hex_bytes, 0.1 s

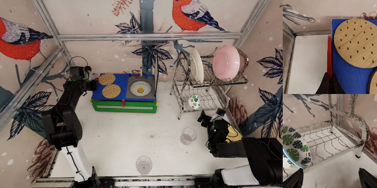R 423 687 402, 32 24 92, 94 7 -35, 90. L -330 614 594, 3 71 71, 100 0 -4, 6. Camera 797, -1 77 64, 100 1 0

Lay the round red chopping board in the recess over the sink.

80080080080080080000088280573B8028C380DFFF
